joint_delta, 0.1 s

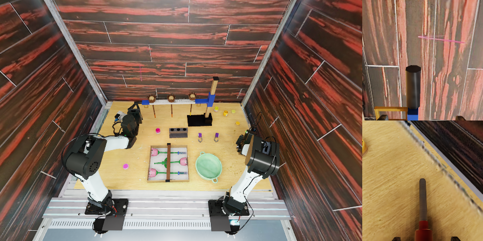R joints -24 108 41 29 7 6, 398 -506 27, 66 -44 -61, -55 -83 0, 40. L joints -17 104 50 55 -21 -90, 503 212 215, 100 7 1, -1 0 100, 54. Camera -112 -47 859, 63 -2 -78, 0 -100 2

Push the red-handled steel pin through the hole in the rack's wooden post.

R500515494517500499499 L500500500500500500499
